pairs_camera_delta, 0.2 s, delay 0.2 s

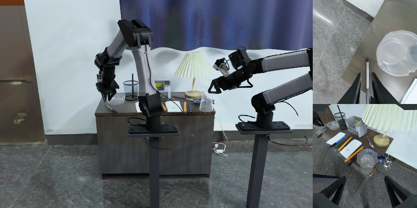R 286 -73 1299, -49 32 81, 79 -21 57, 92. L -256 -26 1417, -18 77 61, 85 -20 49, 24. Camera 691, -1 -94 -35

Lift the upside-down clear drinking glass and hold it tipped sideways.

R: position x=+0 y=+0 z=+0 | L: position x=+2 y=+1 z=+0 rotation rx=-0.2 ry=+0.3 rz=-0.4 grip=+1
